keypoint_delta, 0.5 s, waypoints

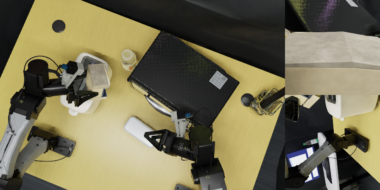R 28 917 -57, -87 40 27, 35 91 -23, 67. L -172 940 122, 92 36 14, 29 -41 -86, 83. Camera 1216, 0 100 9, 100 0 0

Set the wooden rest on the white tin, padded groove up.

R505492478520468542476461520 L543515414488454493545428424
